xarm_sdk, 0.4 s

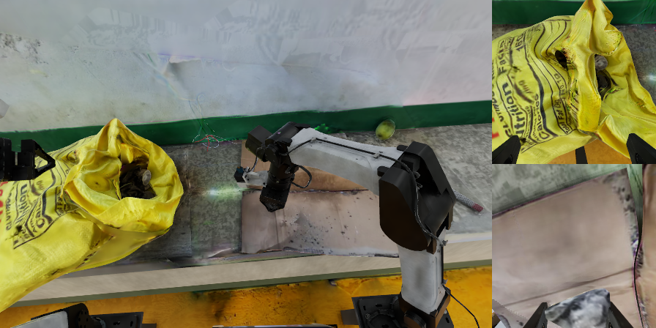R 288 -86 51, -13 8 -99, 91 -38 -15, 49. L 273 401 317, 48 -1 -88, 0 -100 1, 95. Camera 4 -2 692, 54 -2 -84, -6 -100 -2
right.set_servo_cartesian([287.9, -86.0, 51.3, -171.3, -1.2, 67.3])
right.set_gripper_position(442)
left.set_servo_cartesian([273.3, 401.5, 317.5, 179.3, -28.4, 0.6])
left.set_gripper_position(850)

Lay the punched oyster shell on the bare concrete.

right.set_servo_cartesian([287.5, -87.5, 69.6, -171.7, -1.9, 67.3])
right.set_gripper_position(405)
